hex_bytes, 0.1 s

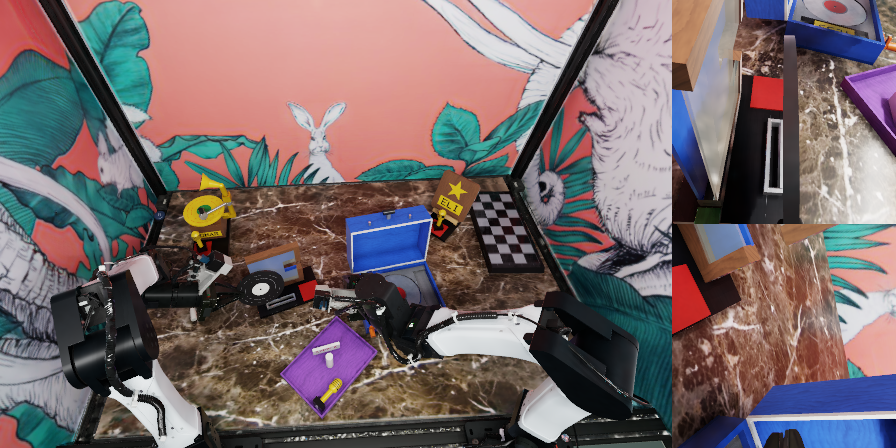R 18 701 406, -42 44 79, 16 -83 54, 0. L -228 724 382, 85 46 24, 36 -18 -92, 4. Camera 827, -1 78 63, 100 1 0

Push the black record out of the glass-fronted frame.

7B68107958737AF8A2FFF7F47E985F7E083A7DCFFF
